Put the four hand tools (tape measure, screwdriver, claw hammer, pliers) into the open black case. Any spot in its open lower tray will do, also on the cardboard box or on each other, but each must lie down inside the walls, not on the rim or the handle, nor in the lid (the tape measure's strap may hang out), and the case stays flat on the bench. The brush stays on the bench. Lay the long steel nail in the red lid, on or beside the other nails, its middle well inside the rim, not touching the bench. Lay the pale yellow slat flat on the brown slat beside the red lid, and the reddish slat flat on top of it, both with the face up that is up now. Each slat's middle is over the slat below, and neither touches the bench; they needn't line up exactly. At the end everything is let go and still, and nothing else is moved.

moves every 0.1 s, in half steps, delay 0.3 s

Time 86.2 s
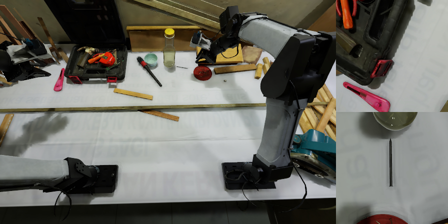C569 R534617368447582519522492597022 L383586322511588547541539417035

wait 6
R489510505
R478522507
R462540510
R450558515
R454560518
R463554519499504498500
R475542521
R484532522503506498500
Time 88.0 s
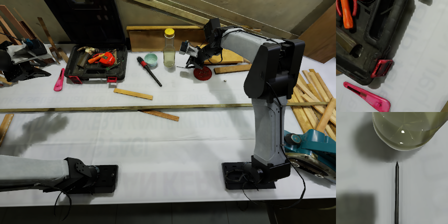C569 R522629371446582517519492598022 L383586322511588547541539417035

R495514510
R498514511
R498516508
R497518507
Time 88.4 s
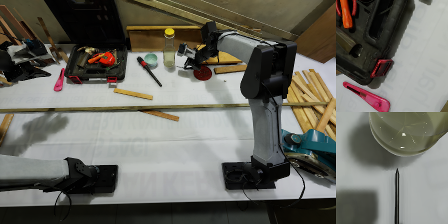C569 R520632372446582518519492598022 L383587322511588547541539417035

R497520507
R495518508
R497514507
R500512507
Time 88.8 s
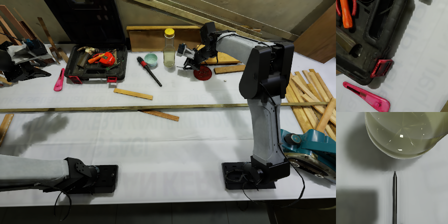C569 R519633372445582518520491598022 L383587322511588547541539417035

R502510506
R503508505
R503510505
R503510505
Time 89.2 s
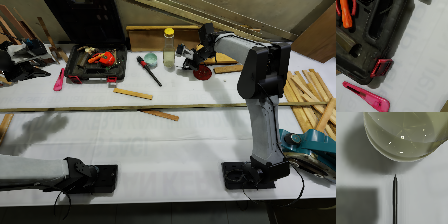C569 R518634372445582518520491598022 L383587322511588547541539417035

R504510502
R501508502
R502508499
R501508497
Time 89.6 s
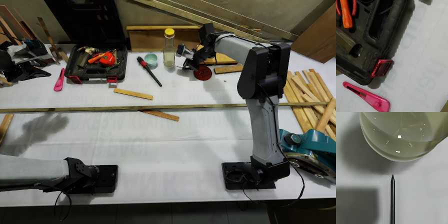C569 R519634373446582519521491597022 L383587322511588547541539417035

R502508496
R502506496
R501506494
R501506494
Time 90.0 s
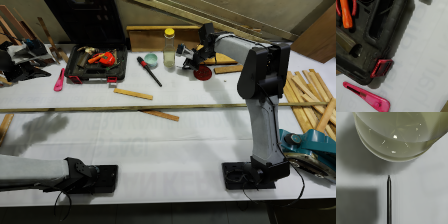C569 R519634374446582520522490597022 L383587322511588547541539417035

R502506496
R502506496
R501506494
R502508496497498499495
R502508496497498499495
R502508496497498499494
R502508496497500499494
R502508499499500498494
R503508501499500498495
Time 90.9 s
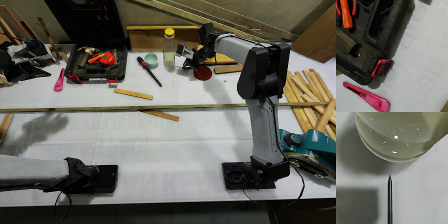C569 R518634373446582520521491597017 L383587322511588547541539417035

R503508501499500498495
R503506501499500498495
R504506500499500498495
R504506500
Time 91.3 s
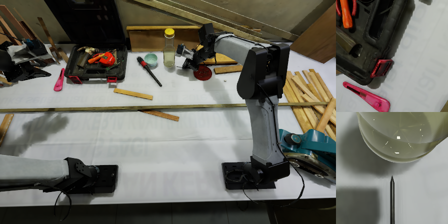C569 R518635373446582519521491597008 L383587322511588547541539417035

R503506498
R503506498
R501506502499500498507
R500506504
R497490514
R495474518
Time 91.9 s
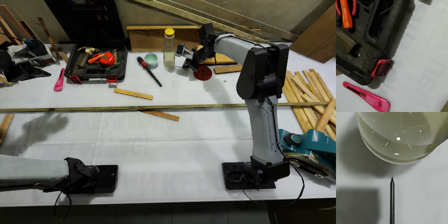C569 R518635373445582519521491597003 L383587322511588547541539417035

R494474513
R497476502
R497476495
R497476495
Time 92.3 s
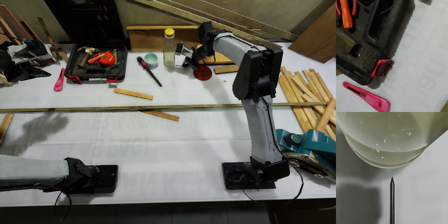C569 R518635376447582519521491597003 L383587322511588547541539417035

R500460488
R505446478
R505446478
R502448484
R496446498505500504500
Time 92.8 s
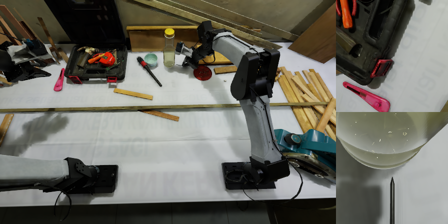C569 R518635377447583519521491597003 L383587322511588547541539417035

R496448500505500504500
R496446500505500504500
R496446500505500504500
R496448500508500505500
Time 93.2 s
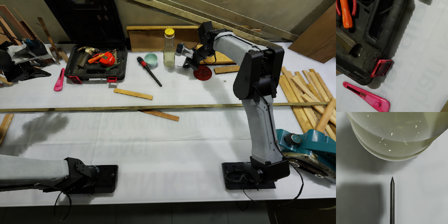C569 R519635374448584517521493598003 L383587322511588547541539417035

R493450507509500506500
R490454514512500507500
R490466518512500507500
R491482515508500505500
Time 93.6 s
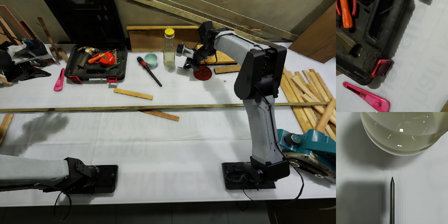C569 R520633372449585515521496598003 L383587322511588547541539417035

R492492510505500504500
R493494507
R493496504
R495496503
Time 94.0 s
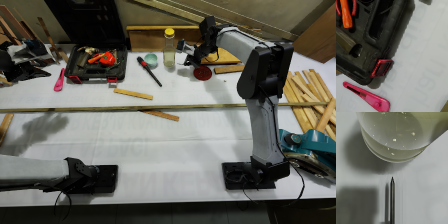C569 R519629373448584518521492597003 L383587322511588547541539417035

hold
hold
R499504498
R501506497
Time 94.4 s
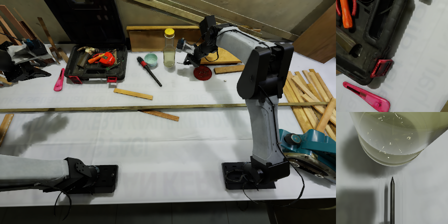C569 R519628374447583519521491597003 L383587322511588547541539417035

R501506497
R501506497
R501506497
R501506497
R501506497
R503490498
R505474497
R530464488
R555458479498504501500
R578464466497508499500
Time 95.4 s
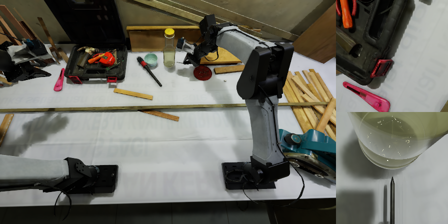C569 R518627374447583519521491597003 L383587322511588547541539417035

R596464472503512501500
R597466480507514500500
R592474481508514502500
R585482481507512500500
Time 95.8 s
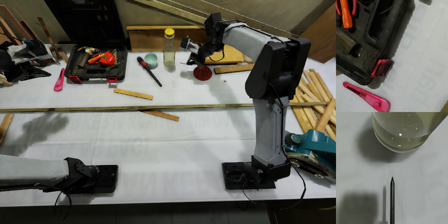C569 R525624369448583517524495597003 L383587322511588547541539417035

R586488478507512500500
R559490488507506500500
R550504489507504500500
R540516491507502500500
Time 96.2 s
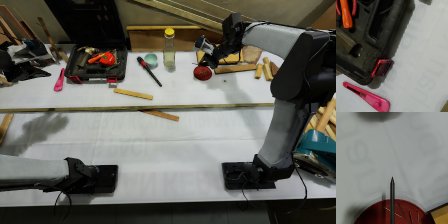C569 R540621365449583522533495594003 L383587322511588547541539417035

R532520487
R517524494
R509520503507500500500
R504524502506500498500
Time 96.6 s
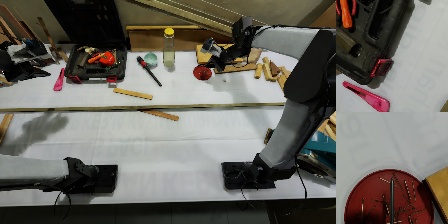C569 R547622362450583525537494593003 L383587322511588547541539417035

R502528499
R503528498
R505530497
R504534495
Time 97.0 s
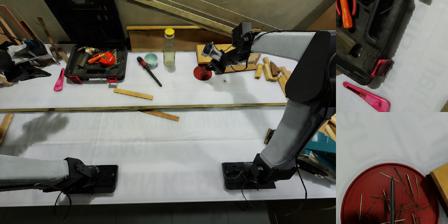C569 R548625362450583527537492592003 L383587322511588547541539417035

R503536493
R503540493
R503538491
R502536489494500499500
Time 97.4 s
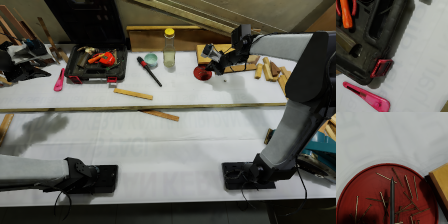C569 R548627363450582529537490592003 L383587322511588547541539417035

R502536489492500498500
R503536486492500498500
R503536486492500498500
R503536486492500498500
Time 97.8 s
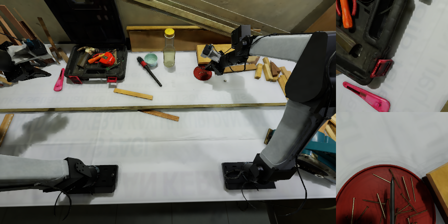C569 R548627364450581530537488592003 L383587322511588547541539417035

R504534488492500498500
R503526491494500499500
R502514496
hold
hold
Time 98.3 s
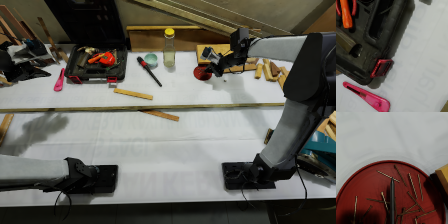C569 R548630362450582528537491592003 L383587322511588547541539417035

hold
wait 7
R500498500499500498514
R498496501499500498514
R498482504499500498509
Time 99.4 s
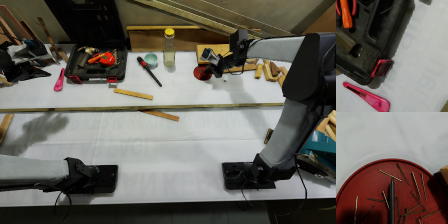C569 R548631362450582528537491592003 L383587322511588547541539417035

R497468502
R494448502
R493428504
R470412498
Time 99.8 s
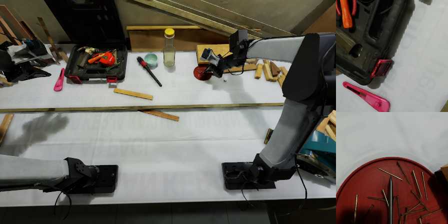C569 R548631362451583528537491592016 L383587322511588547541539417035

R451400491507498500500
R428404480507498500500
R418412472507498500500
R418434465502500499500
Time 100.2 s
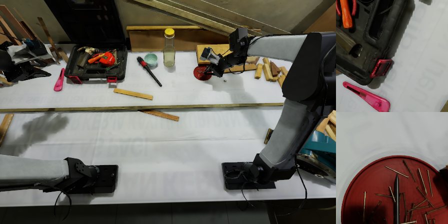C569 R547629360452584524537495593016 L383587322511588547541539417035

R421448463500502496500
R425454465500502496500
R425450465500502496500
R425446468500502496500
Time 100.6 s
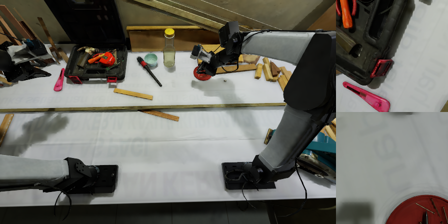C569 R534623355453585522533494594016 L383587322511588547541539417035

R425444468501502494500
R423440469501500494500
R420436475502500496500
R419434478502500496500
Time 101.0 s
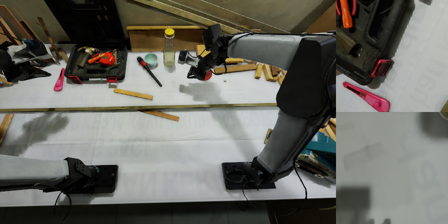C569 R521623347456588516530497595016 L383587322511588547541539417035

R420442475501500494500
R421454470498500494500
R423468466495502492500
R424480463492502491500
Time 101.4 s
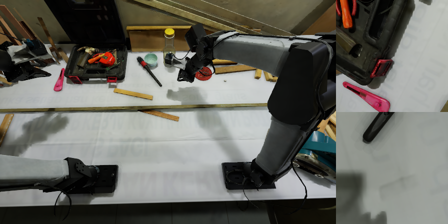C569 R508620341460590514526497597016 L383587322511588547541539417035

R426484462492502491500
R430480462493502493500
R432476465493502493500
R444476472494504494500
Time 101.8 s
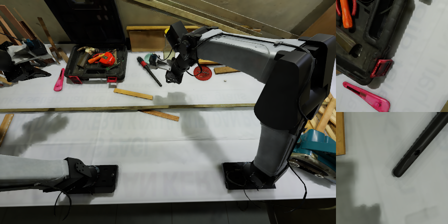C569 R495617334463592511522497597016 L383587322511588547541539417035

R452478476495504496500
R462482477495504496500
R465480482
R467480486
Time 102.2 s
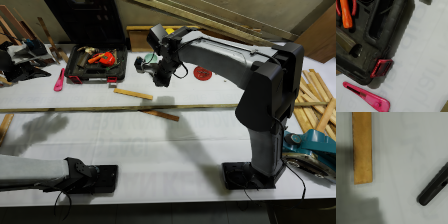C569 R483616329466594507520499598016 L383587322511588547541539417035

R472480487
R477478491
R477478494
R476478496
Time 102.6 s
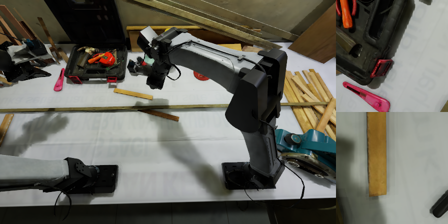C569 R478616325468595506520501598016 L383587322511588547541539417035

R475478495
R475480495501502502500
R482480497
R486480500
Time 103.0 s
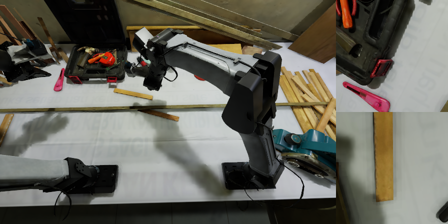C569 R476615324469595505521501598016 L383587322511588547541539417035

R494480502
R492480503
R491478504
R491480504
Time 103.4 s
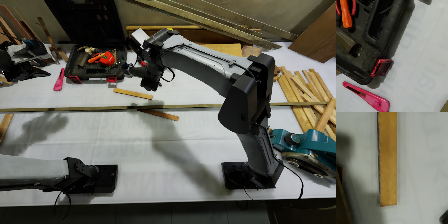C569 R474616323469595505521502598016 L383587322511588547541539417035

R492482503
R497490499
R499494498
R499496498
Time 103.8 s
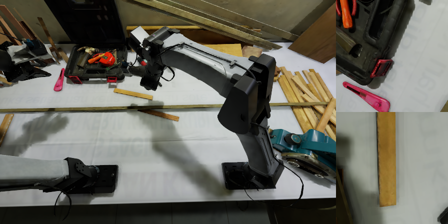C569 R473614323468595506521501598016 L383587322511588547541539417035

R498494501
R498494501
R498496501
hold
hold
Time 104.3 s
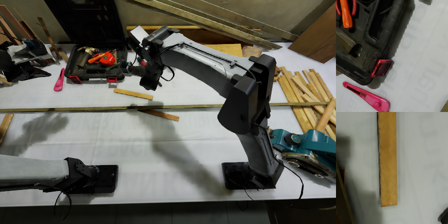C569 R473613323468595506522501598016 L383587322511588547541539417035

R491512501500500500535
R479524501500500500535
R465550501500498500518
R456572502
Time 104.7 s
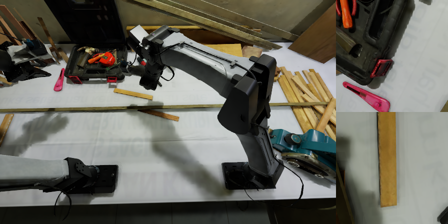C569 R473613323468595506522501598024 L383587322511588547541539417035

R468564502
R473554506
R476538511
R474536515
